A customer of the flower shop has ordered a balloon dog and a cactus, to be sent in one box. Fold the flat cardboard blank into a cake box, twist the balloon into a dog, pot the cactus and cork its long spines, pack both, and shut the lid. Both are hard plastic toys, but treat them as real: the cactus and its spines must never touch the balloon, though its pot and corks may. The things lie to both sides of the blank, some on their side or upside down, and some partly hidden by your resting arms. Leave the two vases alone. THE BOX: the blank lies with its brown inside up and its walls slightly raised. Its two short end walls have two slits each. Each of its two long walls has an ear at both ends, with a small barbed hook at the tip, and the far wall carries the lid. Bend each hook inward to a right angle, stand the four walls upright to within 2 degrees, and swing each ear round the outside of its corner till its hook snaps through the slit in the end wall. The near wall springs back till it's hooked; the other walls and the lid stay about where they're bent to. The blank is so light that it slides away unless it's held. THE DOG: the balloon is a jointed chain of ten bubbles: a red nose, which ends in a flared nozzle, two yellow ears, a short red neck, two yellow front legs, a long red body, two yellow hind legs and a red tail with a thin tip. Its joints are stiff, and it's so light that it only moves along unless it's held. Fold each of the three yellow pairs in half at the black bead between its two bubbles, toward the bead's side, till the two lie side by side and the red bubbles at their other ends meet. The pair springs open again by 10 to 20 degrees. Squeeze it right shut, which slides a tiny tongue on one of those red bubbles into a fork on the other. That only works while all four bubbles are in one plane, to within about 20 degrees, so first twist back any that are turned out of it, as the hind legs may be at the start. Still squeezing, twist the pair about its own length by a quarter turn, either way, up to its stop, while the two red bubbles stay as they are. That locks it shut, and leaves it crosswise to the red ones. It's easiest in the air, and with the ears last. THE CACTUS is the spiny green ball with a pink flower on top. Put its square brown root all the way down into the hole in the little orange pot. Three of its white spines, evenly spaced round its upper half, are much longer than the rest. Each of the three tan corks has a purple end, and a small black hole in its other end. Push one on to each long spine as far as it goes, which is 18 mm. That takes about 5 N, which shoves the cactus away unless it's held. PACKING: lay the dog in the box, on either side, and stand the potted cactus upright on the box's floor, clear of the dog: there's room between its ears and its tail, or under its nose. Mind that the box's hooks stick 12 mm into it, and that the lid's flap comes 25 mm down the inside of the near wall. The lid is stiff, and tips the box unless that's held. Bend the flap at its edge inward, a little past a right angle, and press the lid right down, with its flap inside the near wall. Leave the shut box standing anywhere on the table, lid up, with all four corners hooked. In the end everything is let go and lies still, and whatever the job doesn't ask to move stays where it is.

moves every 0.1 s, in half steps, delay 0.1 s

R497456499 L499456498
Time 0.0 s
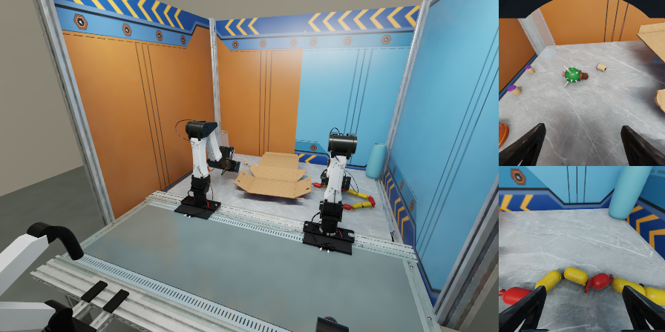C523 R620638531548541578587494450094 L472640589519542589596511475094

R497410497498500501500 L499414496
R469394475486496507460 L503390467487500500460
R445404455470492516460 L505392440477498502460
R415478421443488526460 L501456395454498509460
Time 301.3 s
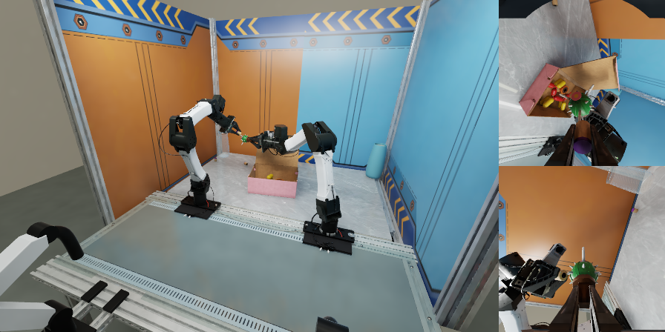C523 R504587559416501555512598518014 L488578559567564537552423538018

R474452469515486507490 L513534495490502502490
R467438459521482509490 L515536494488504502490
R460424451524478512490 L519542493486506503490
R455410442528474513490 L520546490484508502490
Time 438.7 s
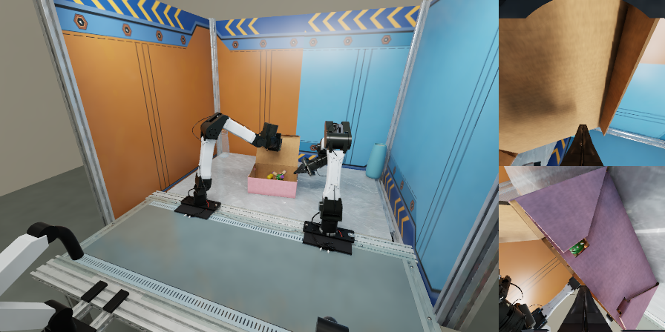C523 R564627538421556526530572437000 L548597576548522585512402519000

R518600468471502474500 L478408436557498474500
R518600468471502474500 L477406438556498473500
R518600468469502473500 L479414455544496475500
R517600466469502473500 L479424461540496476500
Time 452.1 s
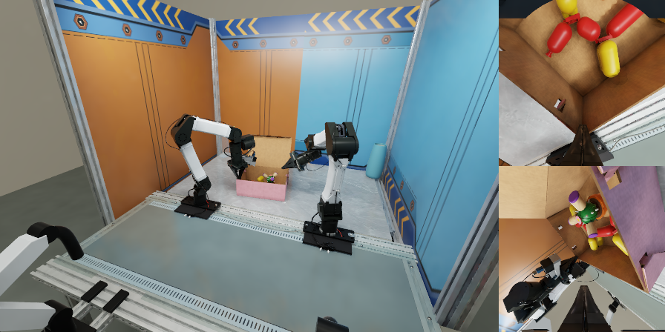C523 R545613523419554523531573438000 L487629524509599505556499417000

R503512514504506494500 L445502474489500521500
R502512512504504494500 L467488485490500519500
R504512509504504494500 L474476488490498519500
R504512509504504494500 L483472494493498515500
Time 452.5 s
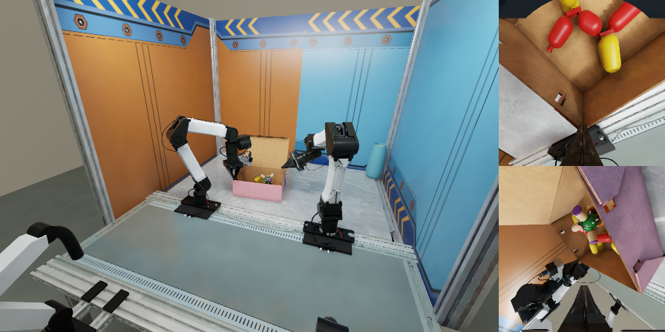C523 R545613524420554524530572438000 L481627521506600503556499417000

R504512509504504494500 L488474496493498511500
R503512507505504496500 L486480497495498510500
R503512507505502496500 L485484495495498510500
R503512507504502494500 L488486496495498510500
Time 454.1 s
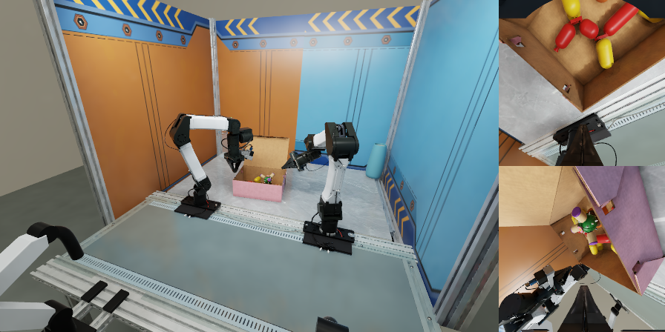C523 R545613524420554525529572437000 L482619522504600502556499417000

R502508506504502494500 L490502497496498506500
R503508507504502494500 L490502495496498506500
R503508507504502494500 L490502497498498507500
R503506507505502496500 L490502497498498507500
R502506506 L490502497496498506500
R500506506 L490502497496498506500
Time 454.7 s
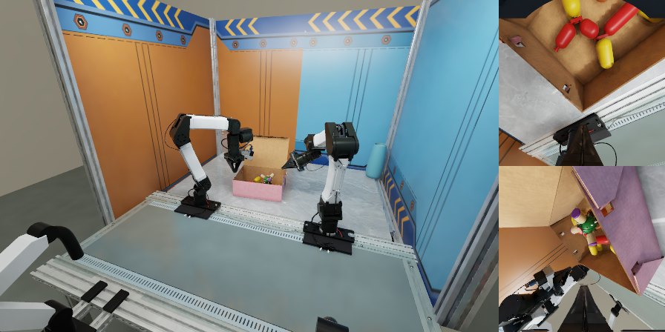C523 R545614524420555525530572438000 L482619522503600502556499417000

R500506506 L490502495496498506500
R502506506 L490502497496498508500
R502506506 L490502497498498507500
R502506506 L490502497498498507500
R500506504 L490504495496498506500
R500506504 L490502497496498506500
R501506504 L490502495496498506500
R502506506 L490502495498498505500
R502506506 L490502495498498505500
R501506504 L490502495498498505500
R501506504 L502464512499492498500
R501506504 L514426527501488491500
R501506504 L539408554502478478500
R501506504 L551414568504472471500
R501504504 L557430573500470466500
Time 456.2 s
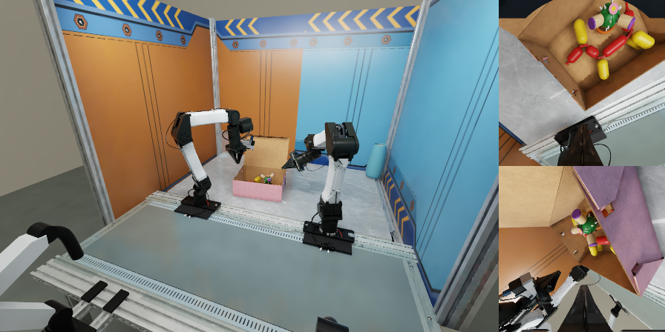C523 R545614525420555526530572438000 L487607529513599507562498422000

R500502504 L565434576500470461500
R499522513 L576430583503468456500
R496544523 L584426588505466451500
R497558527 L590426592506466449500
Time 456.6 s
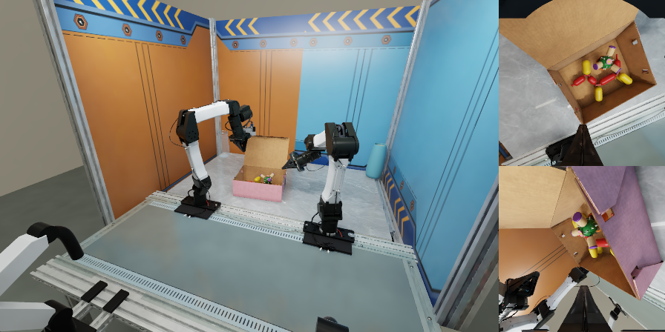C523 R545615525421555528530574439000 L495595541529595514573488432000

R495568527 L592426596507464444500
R496560518 L595424599509464443500
R497550514 L596420603510462441500
R501550504494502496500 L597422611511466443500
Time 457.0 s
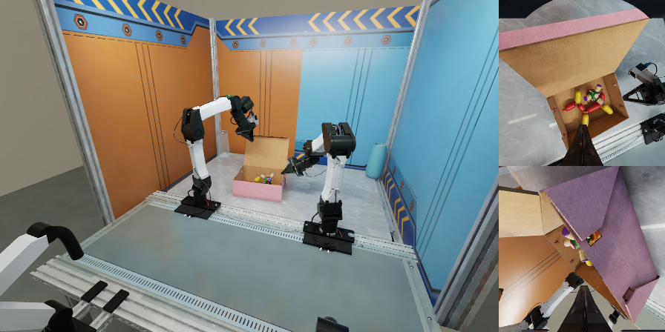C523 R545623528421555527530573439000 L507586555546585525579473445000

R504556494488502492500 L596428620509468445500
R509564484481504488500 L587456630508476459500
R509570479477504485500 L580482634508486469500
R515584473471506481500 L572502635505494479500
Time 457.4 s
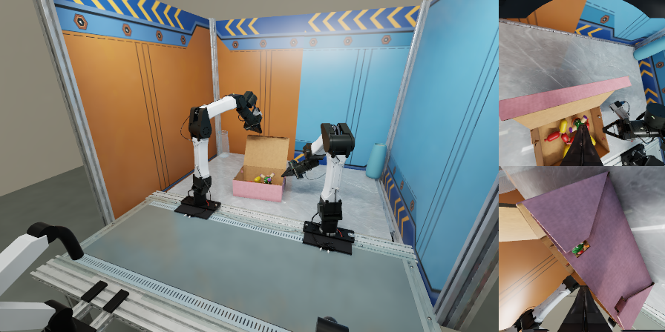C523 R546627528422557527531572438000 L519580572556574536581460457000

R519600465466508477500 L567512633504498483500
R521598464464508479500 L548518589502508493500
R522596462464508479500 L531526544499520503500
R522596462462508478500 L516530509493528511500
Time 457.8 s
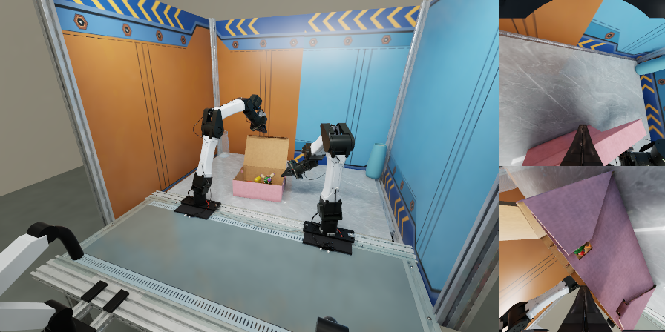C523 R545627528422556528531573439000 L527586591557573537581457460000

R524596461462510478500 L509536496491532516500
R524596461462510478500 L504532494492524514500
R524596461462510478500 L500528494493516509500
R524596461462510478500 L500516494495510504500
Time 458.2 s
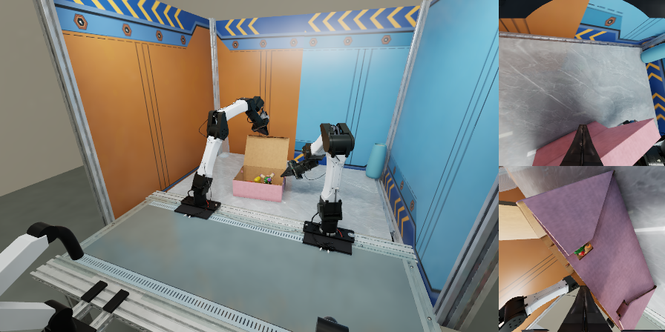C523 R545627528422556528531573440000 L528590591555579528579462452000

R524596461462510478500 L504502499497506499500
R524596461462510478500 L506500504
R524596461462510478500 L508502504
R524596461462510478500 L508504505
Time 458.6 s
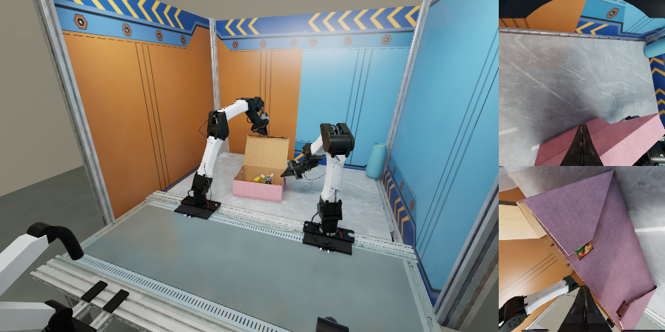C523 R545627528422556528531574440000 L527590590554580526579463451000

R524596461462510478500 L508506505
R524596461462510478500 L508504505
R524596461462510478500 L509504507
R524596461462510478500 L509504507
R524596461460510479500 L509504507
R526596460459510477500 L508504505
R524596461459510477500 L508504505500504496500
R524596461462510478500 L507502506
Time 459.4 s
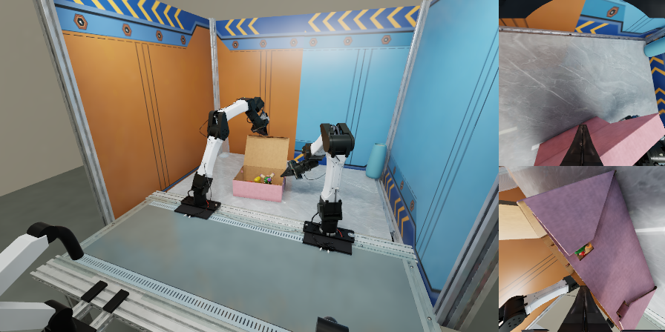C523 R545627528422556528531574440000 L527590590554580526579463451000

R525594463462510478500 L507502508
R524594461462510478500 L507502508
R526596460459510477500 L507502508
R526596460459510477500 L507502508
R524594461462510478500 L507502508
R525594463462510478500 L505502507
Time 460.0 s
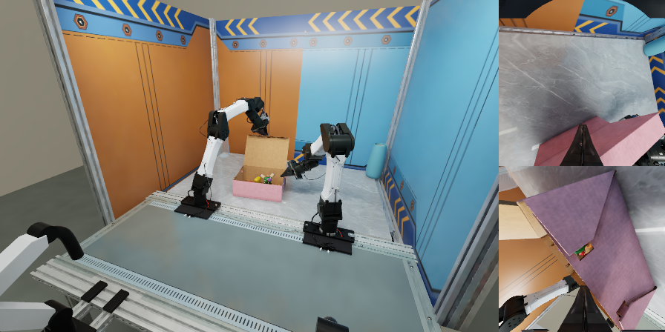C523 R545627528422556528531574440000 L528591590554580525578462450000

R525594463462510478500 L505500507
R526596460461510476500 L503498503
R526596460459510477500
R526596460459510477500
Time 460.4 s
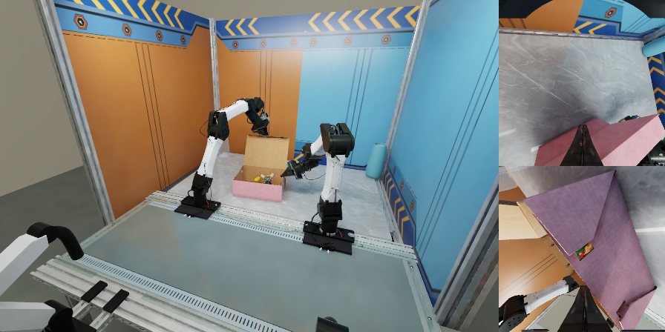C523 R545627528422556528531574440000 L528591591555579525578462450000

R524594461462510478500
R525594463462510478500 L499514492494500502500
R525594463462510478500 L495528481489502506500
R526596460461510476500 L493542471485502510500
R524596461459510477500 L490550463481502511500
R526596460459510477500 L488548457481502511500
R524594461462510478500 L481556449476502515500
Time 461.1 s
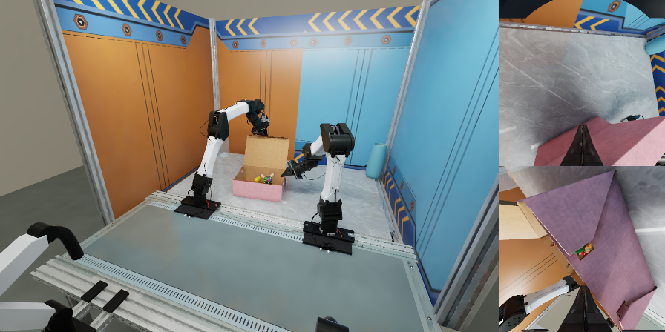C523 R545627528422556528531574440000 L528594591554581523578462451000

R525594463462510478500 L478546429474504516500
R525594463462510478500 L477538417471506515500
R524594461462510478500 L470530396472504517500
R526596460459510477500 L461522378471504519500
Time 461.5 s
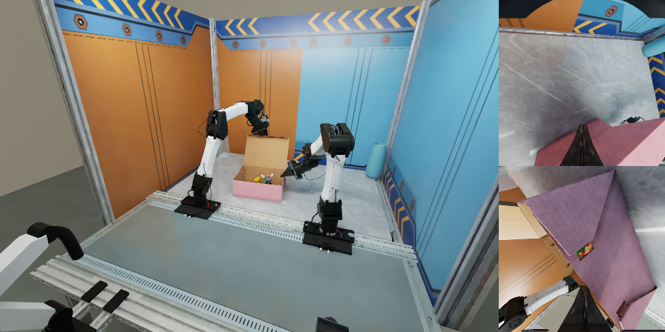C523 R545627528422556528531574440000 L528593590556579525577461449000

R526596460459510477500 L456518367472502521500
R524594461462510478500 L455518368474500521500
R525594463462510478500 L453524368474498522500
R525594463462510478500 L452528371476496522500
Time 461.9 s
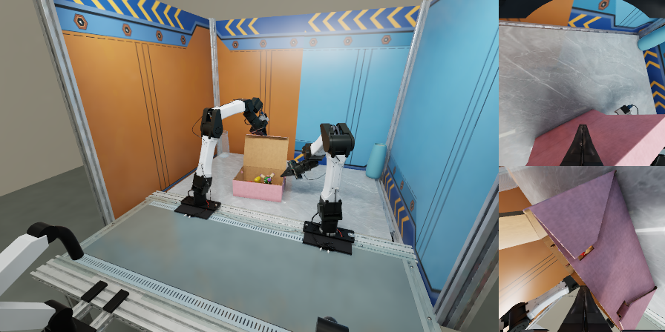C523 R545627528422556528531574440000 L526589579557579524576461448000

R526596460461510476500 L452534377478496521500
R524594461459510477500 L451538382480496520500
R526596460459510477500 L447542387482494520500
R524594461462510478500 L446544396485494518500
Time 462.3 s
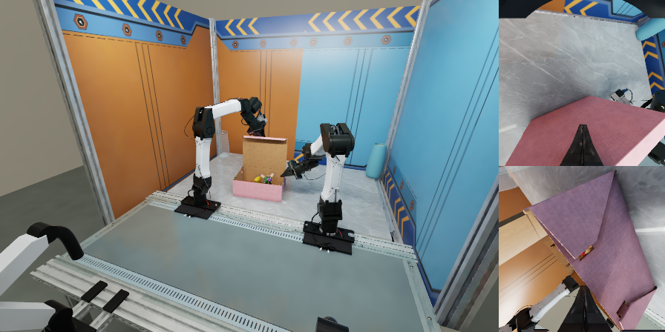C523 R545627528422556528531574440000 L522588564555580522576462448000

R525594463462510478500 L443546406487492516500
R525594463462510478500 L441544415490492514500
R526594460461510476500 L443542421494490513500
R526596460461510476500 L447538422498490511500
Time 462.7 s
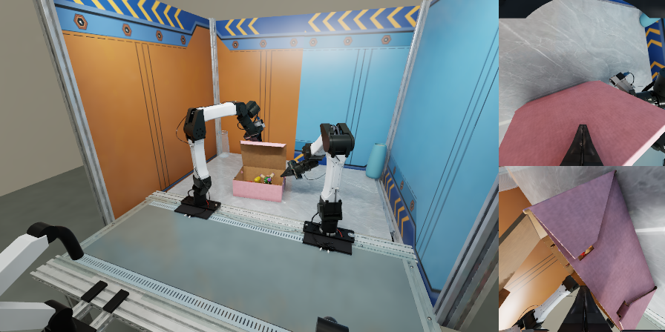C523 R545627528422556528531574440000 L517592551553583519577462449000

R524594461462510478500 L452538422499492509500
R524594461462510478500 L455540425499492509500
R524594461462510478500 L460542434498490507500
R526596460459510477500 L466542442498490507500
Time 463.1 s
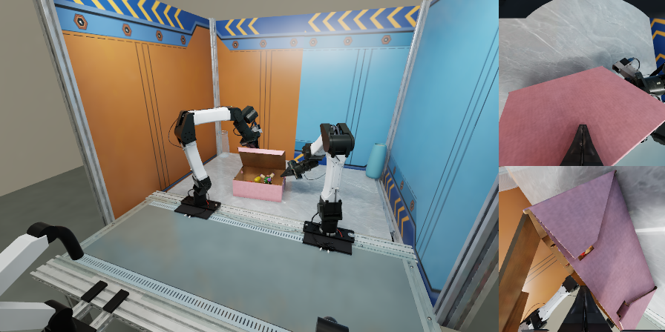C523 R545627528422556528531574440000 L512597540552583521578464449000

R526596460459510477500 L469540452498492507500
R526594460459510477500 L472528466496492506500
R525594463462510478500 L474528469496494506500
R525594463462510478500 L474528471496494506500
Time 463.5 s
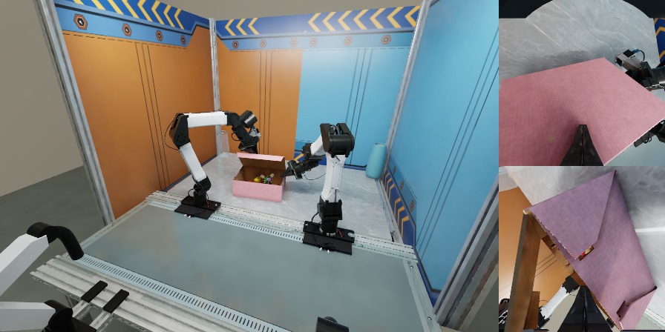C523 R545627528422556528531574440000 L511601534552582523579465450000

R525594463462510478500 L473532467495496508500
R524594461462510478500 L473532467495496508500
R524594461462510478500 L474532469495496508500
R526596460459510477500 L473534467495498508500
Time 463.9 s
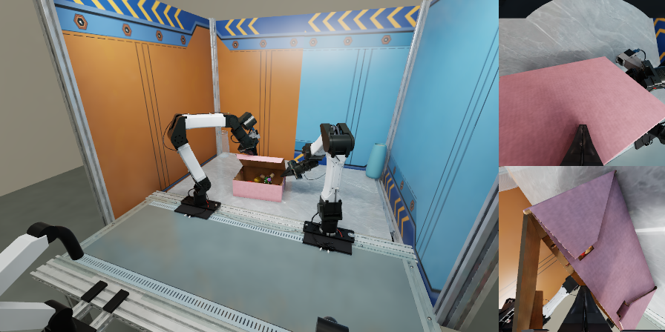C523 R545627528422556528531574440000 L510603533552582525579465450000

R526596460459510477500 L472536466493498509500
R526596460459510477500 L473534467491500510500
R525594463462510478500 L474532469490500512500
R525594463462510478500 L474530469490500512500
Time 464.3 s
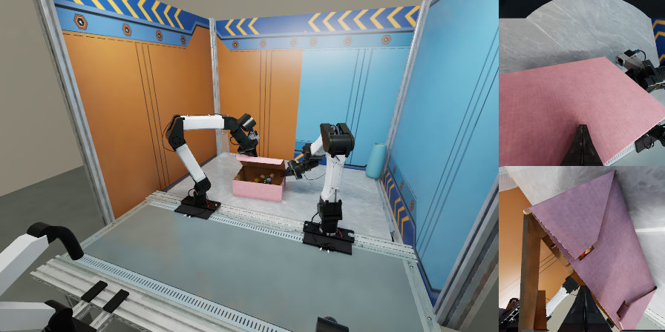C523 R545627528422556528531574440000 L510604532553580527579464451000

R525594463462510478500 L474530469490502512500
R524594461462510478500 L474530471490502512500
R526594460461510476500 L474530471490502512500
R526596460459510477500 L474530471490502512500
R526596460459510477500 L474530471490502512500
R524594461462510478500 L474530471490502512500
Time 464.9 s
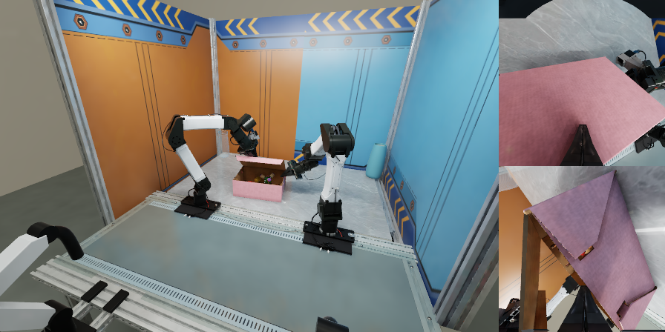C523 R545627528422556528531574440000 L510604532553580527580464451000

R525594463462510478500 L474530471490502512500
R525594463462510478500 L475526473490502512500
R526594460461510476500 L476520481491500510500
R526596460459510477500 L481514488495500508500
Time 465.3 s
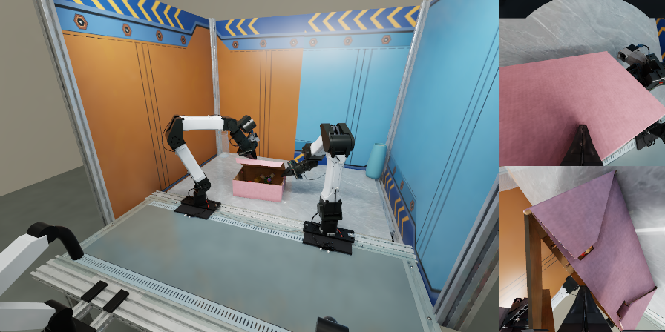C523 R545627528422556528531574440000 L509605529552582525580465451000

R524594461462510478500 L484514491495500508500
R525594463462510478500 L485514493495500508500
R525594463462510478500 L485514493496500508500
R526594460461510476500 L485512493496500508500
R526594460459510477500 L485514493496500508500
R526594460462510478500 L485514493496500508500
R525594463462510478500 L485514493496500508500
R525594463462510478500 L485514493496500508500
R524594461462510478500 L487512494496500508500
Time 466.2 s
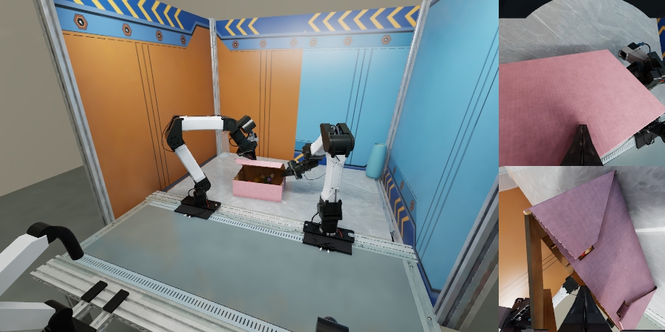C523 R545627528422556528531574440000 L509606529551582525580465451000

R526594460461510476500 L487512494496500508500
R526596460459510477500 L490508497498500505500
R526596460459510477500 L490508497498500505500
R524594461462510478500 L490508497498500505500
R519568471472508483500 L490508497498500505500
R514540480481504488500 L490508497498500505500
R508516486489502493500 L493508498
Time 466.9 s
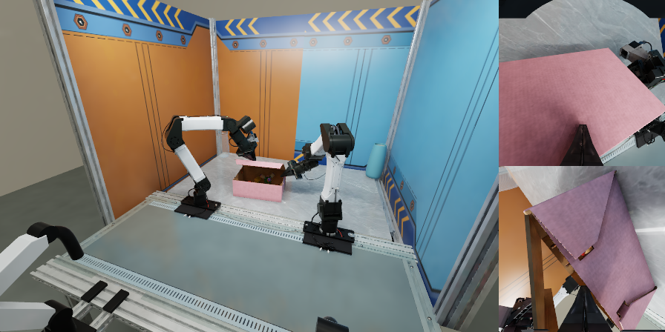C523 R545627528422556528531574440000 L508606528551583524580465452000

R502490495497500499500 L496504500
R520480490
R539470483
R553460482 L497516497501500502500
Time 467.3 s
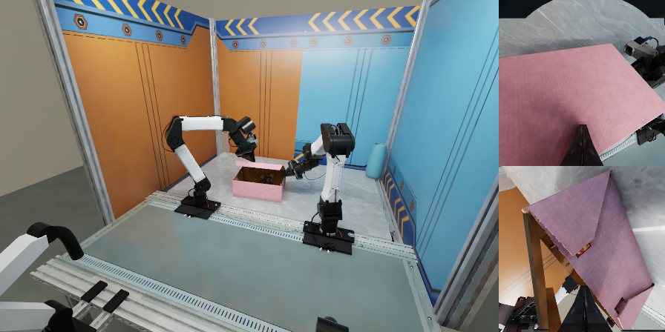C523 R546627527422557527532573439000 L507607527549584522581466452000

R556454479 L493530492
R551444472499494503500 L491538488501500502500
R551436466498492505500 L495536491
R552430463498492505500 L500530494
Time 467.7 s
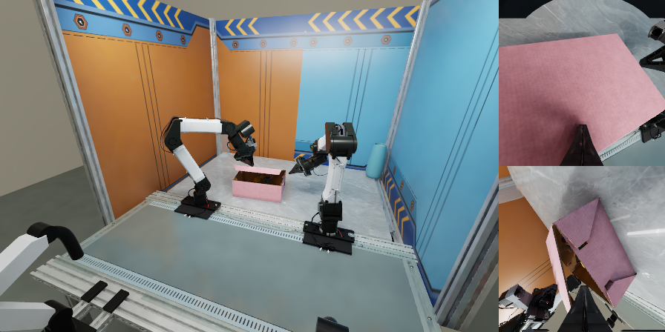C523 R557621526425559531532572439000 L505612525548585520581467451000

R532444467496490508500 L503518501
R508466469496490508500 L504524499504496499500
R490482474495490508500 L503532497504496499500
R489486481495492508500 L502546493
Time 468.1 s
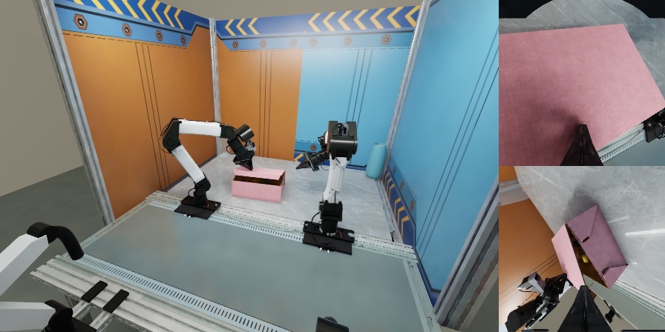C523 R564614524425559530532572439000 L504617522547586520581467451000

R491486488496494508500 L502550493
R491484493499496509500 L507530502505494496500
R492484496501496508500 L509526507505494496500
R490484497501496508500 L508536505
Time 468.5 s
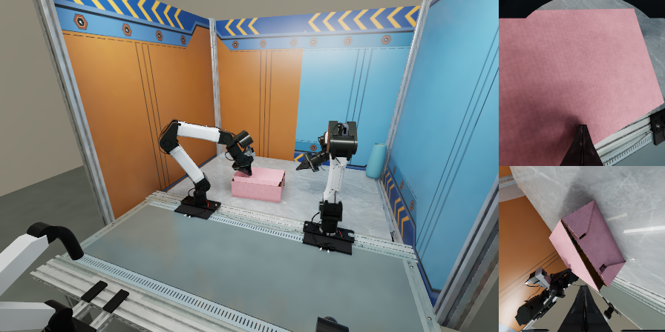C523 R563615522425559528533571438000 L503623520548585521581467451000

R490484497501496508500 L508544504
R490484497501496508500 L503544503
R492484496501496508500 L498546501499498509500
R500500500500500500500 L500500500500500500500
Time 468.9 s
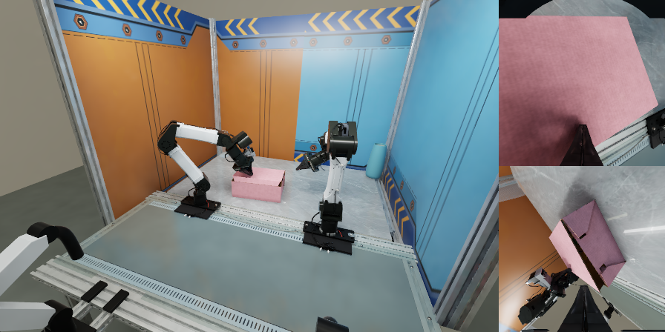C523 R563614522424559528533572439000 L504623520552582523579464451000

R500500500
hold
hold
hold
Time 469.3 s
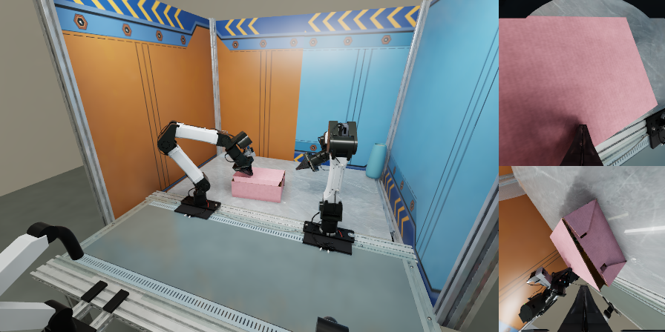C523 R563614522424559528533572439000 L504623520552582523579463451000

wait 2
R488502479508512499500
R473502457518524497500
R461500442526532496500
R462490455533538496500
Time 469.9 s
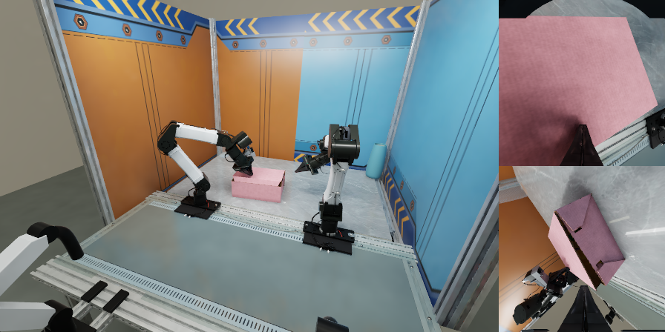C523 R560616515427558535531574440000 L504623520552582523579463451000

R466488472535544497500
R470492477534550500500
R470494483532554501500
R471494492530558501500
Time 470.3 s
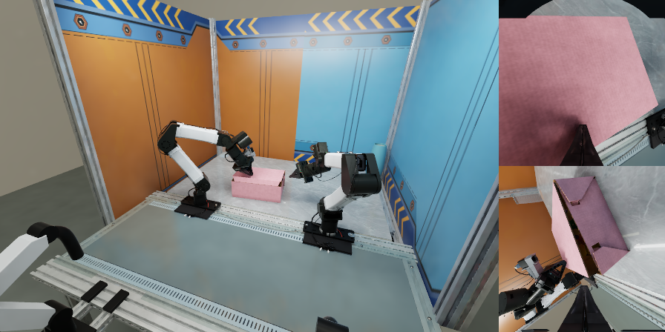C523 R550616502434553554526583451000 L504623520552582523579464451000

R472498504529562504500
R473500514531570503500
R475504531534576504500
R476496543541582508500
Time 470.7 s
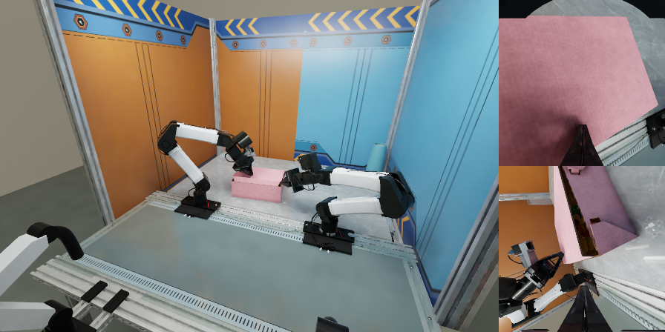C523 R540619493440547565523588459000 L504623520552582523579464451000

R471490554547584512500
R471480554549580518500
R484458549544564526500
R483444540540554532500
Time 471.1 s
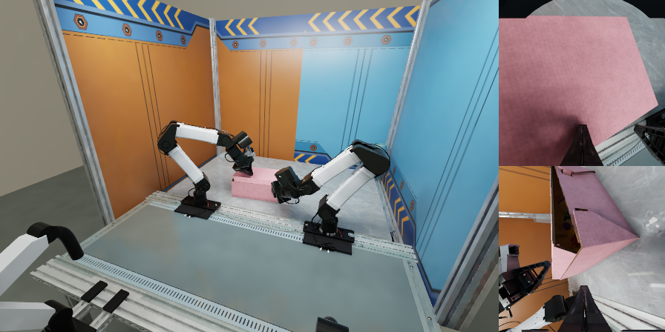C523 R529630494466541584526591466000 L504623520552582523579464451000

R477438536536544533500
R469460526530536523500
R477474524523528517500
R483476523518524515500
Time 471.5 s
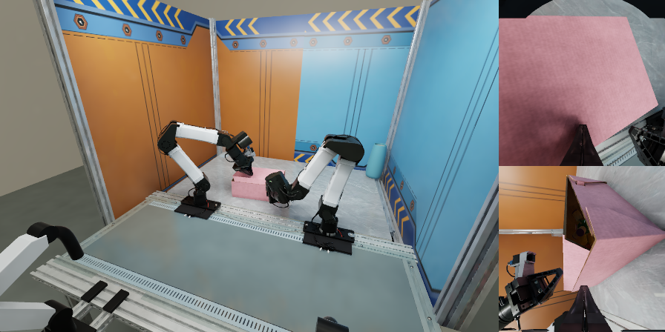C523 R524628498478526594514596476000 L504623520552582523579464451000

R486478520516518513500
R491480516512514508500
R495488515508512505500
R496490517507510502500
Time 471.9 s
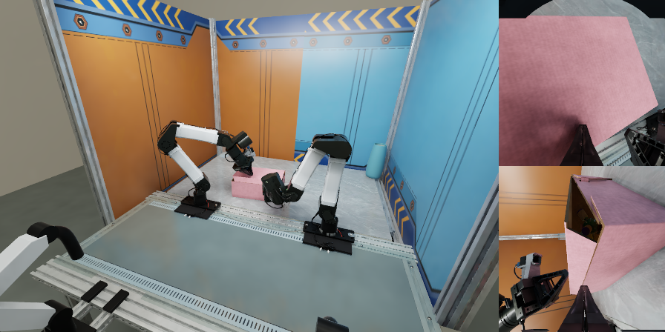C523 R521627500481521596507598480000 L504623520552582523579464451000

R494496519506508500500
R495500521506508498500
R496500518506508498500
R494498513504506499500
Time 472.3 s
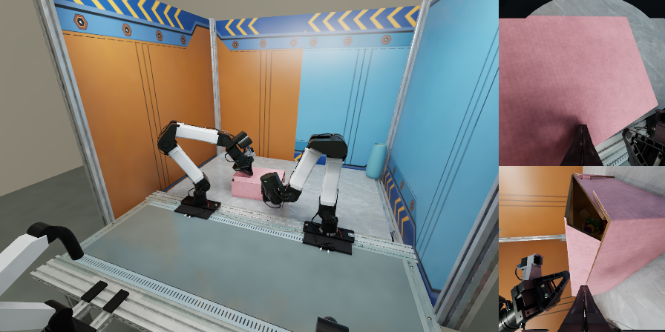C523 R520627501483519597505598481000 L504623520552582523579464451000

R497496510504504499500
R499496509503504497500
R501498508503504497500
R500498506503504497500
